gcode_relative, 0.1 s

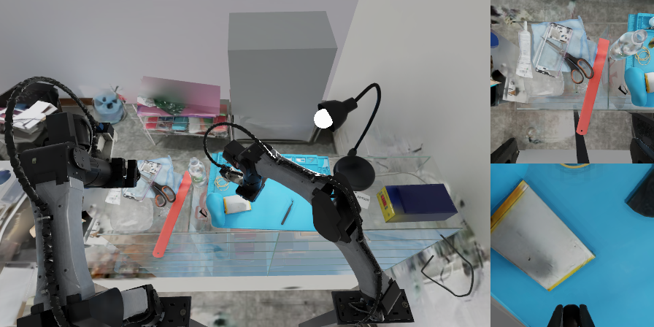R 337 19 52, 3 2 -100, 84 -54 1, 14. L 278 353 301, 44 -1 -90, -1 -100 1, 93. Camera -80 43 888, 55 -1 -84, -3 -100 -1

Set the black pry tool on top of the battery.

T1 G91 G1 X0.0 Y6.7 Z-1.4 A0.2 B0.0 C-0.1 S7.3
